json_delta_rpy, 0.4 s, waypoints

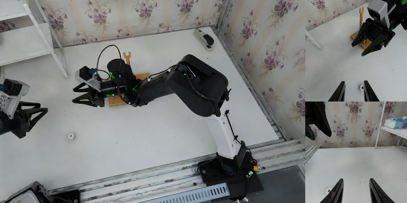R 315 167 151, 7 99 -13, 100 -7 0, 43. L 245 258 206, 60 -60 -53, -71 -70 0, 30. Camera -115 -8 712, 52 -12 -84, -21 -98 0

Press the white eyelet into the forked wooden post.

{"right": {"position": {"x": -89.2, "y": 25.9, "z": -110.6}, "rotation": {"roll": -22.4, "pitch": 2.4, "yaw": -3.1}}, "left": {"position": {"x": -0.1, "y": -0.2, "z": 0.1}}}
